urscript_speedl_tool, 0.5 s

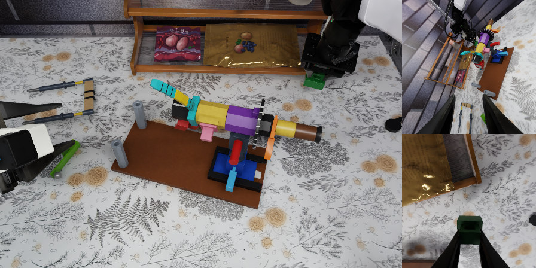R 265 492 528, 7 95 30, 95 3 -31, 30. L -186 338 256, 71 30 63, 25 73 -63, 49. Camera 590, 1 81 59, 100 -1 0

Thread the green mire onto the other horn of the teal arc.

speedl(in_tool([-0.001, -0.084, -0.083, 0.12, 0.09, -0.31]), a=5) # right
rq_move(255) # right
speedl(in_tool([0.026, 0.001, -0.015, -0.05, 0.11, -0.02]), a=5) # left
rq_move(122) # left
